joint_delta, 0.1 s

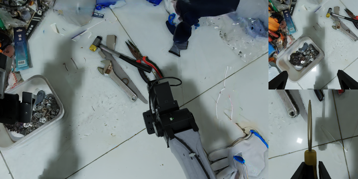R joints 24 92 68 -53 0 1, 300 -93 92, 18 9 -98, 39 -92 -1, 25. L joints 12 77 98 -83 6 12, 280 273 299, 46 0 -89, -2 -100 -1, 92. Camera 188 -31 887, 24 3 -97, 12 -99 0

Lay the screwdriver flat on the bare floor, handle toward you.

R454335365460515565475
